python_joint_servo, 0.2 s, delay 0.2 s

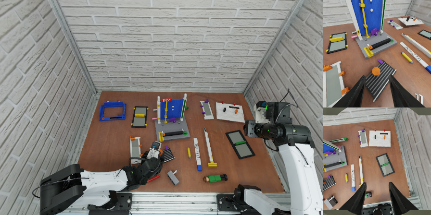R joints -5 61 76 -70 2 1, 252 -335 283, 56 -9 -83, -14 -99 1, 48. L joints -65 68 17 14 -34 -25, 207 83 95, 79 -35 -50, -39 -92 3, 49. Camera -121 68 897, 62 0 -78, 1 -100 1
right.servo_j([-0.089, 1.062, 1.318, -1.226, 0.038, 0.023])
right.gripper.move(0.048)
left.servo_j([-1.128, 1.189, 0.290, 0.239, -0.600, -0.444])
left.gripper.move(0.049)

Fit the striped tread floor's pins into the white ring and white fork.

right.servo_j([-0.123, 1.069, 1.359, -1.266, 0.016, 0.003])
left.servo_j([-1.119, 1.272, 0.267, 0.372, -0.607, -0.433])
left.gripper.move(0.048)
